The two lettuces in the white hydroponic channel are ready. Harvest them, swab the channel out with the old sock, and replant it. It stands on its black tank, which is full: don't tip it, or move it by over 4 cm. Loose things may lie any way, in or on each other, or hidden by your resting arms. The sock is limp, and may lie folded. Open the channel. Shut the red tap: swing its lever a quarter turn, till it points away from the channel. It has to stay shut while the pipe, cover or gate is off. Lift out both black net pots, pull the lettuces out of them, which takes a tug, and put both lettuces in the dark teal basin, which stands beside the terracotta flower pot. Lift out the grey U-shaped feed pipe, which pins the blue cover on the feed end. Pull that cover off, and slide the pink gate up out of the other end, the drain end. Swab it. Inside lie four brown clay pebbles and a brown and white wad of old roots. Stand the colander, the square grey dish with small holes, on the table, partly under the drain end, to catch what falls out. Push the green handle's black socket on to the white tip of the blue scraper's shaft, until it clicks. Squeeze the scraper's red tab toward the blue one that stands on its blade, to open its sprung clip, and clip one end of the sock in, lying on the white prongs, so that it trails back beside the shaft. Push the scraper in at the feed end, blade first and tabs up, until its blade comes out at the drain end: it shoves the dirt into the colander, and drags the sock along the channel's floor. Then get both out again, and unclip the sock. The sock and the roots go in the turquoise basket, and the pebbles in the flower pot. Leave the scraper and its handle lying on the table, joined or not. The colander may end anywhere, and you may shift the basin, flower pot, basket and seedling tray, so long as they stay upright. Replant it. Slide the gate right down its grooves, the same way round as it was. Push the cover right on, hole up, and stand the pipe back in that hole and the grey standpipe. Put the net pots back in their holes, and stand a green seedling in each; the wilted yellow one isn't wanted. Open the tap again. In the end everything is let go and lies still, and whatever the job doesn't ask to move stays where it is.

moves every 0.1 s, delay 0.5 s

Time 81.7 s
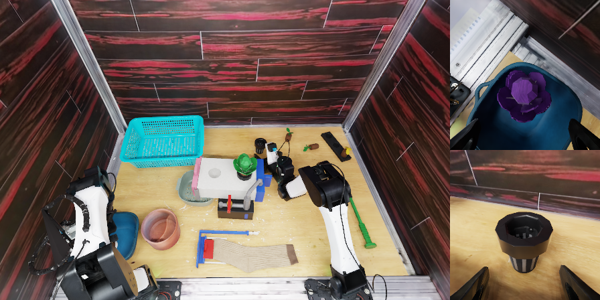C551 R534712421465519592593501536075 L394682314458589481446492584094

R500488499503500501500 L572482532501553498500
R500495500 L576481532501553499500
L579480533501554499500
R500503499 L582478533502553499500
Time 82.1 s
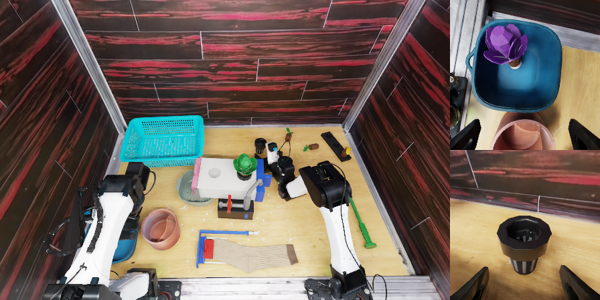C551 R534711421465518592593501536075 L413678323456589505490490599094

R500503499 L584477534503553499500
R500503499 L586476534505553500500
L587475535507553500500
L587474539509553501500
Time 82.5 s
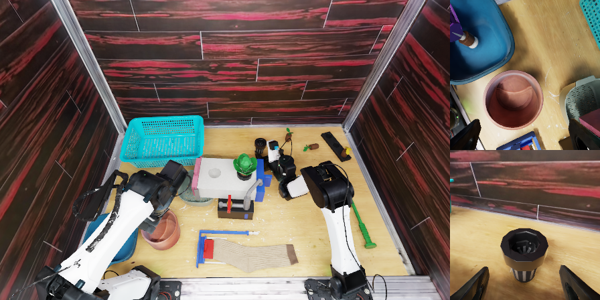C551 R534707421465514592593501536075 L440673333469590530553490584094

L588472542511554502500
L586473547514554504500
L584475549517555506500
L571480546517547506500
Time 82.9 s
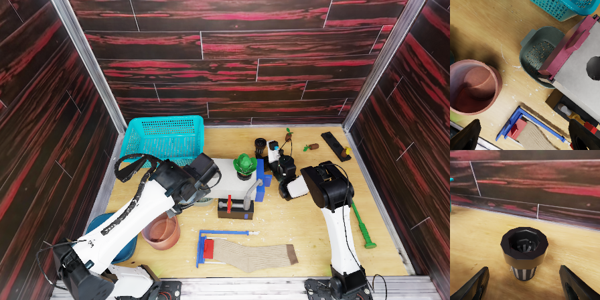C551 R535707420465514592593501536075 L462667341486590541585490551094

L559483542516538505500
L540485528512525502500
L526486518509515499500
L516487511507508497500
